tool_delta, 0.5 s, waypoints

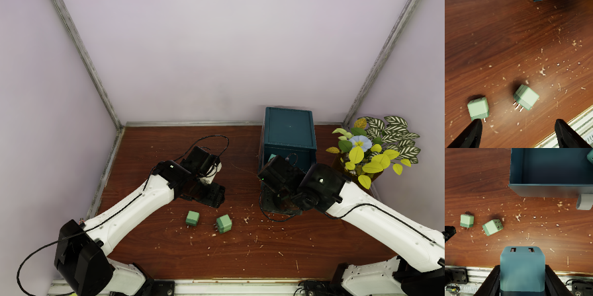R 141 650 320, -15 92 35, 98 19 -8, 40. L -38 713 375, 35 90 25, 87 -22 -43, 76. Camera 893, 0 78 63, 100 0 0

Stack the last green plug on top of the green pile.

R620521492512496504486 L426417554530483487501
